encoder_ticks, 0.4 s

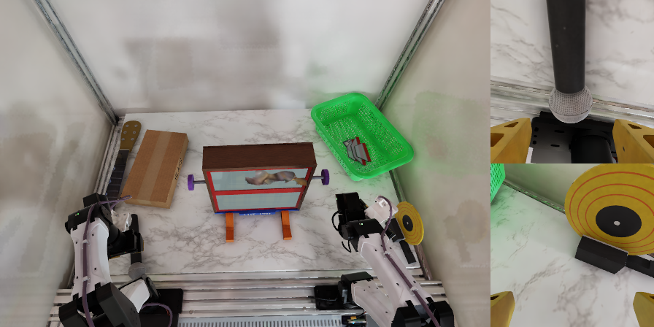R joints 8 57 29 -38 50 53, 209 -409 119, 35 -73 -59, -87 -49 9, 83. L joints 28 65 47 -76 0 14, 128 368 106, -6 -3 -100, 22 -98 1, 53. Camera -104 1 986, 52 0 -85, -2 -100 -1
2138,2692,2383,1612,2612,2653,83,2365,2786,2585,1182,2044,2210,53

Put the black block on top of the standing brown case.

2067,2838,2353,1742,2687,2803,93,2374,2798,2593,1223,2048,2192,54
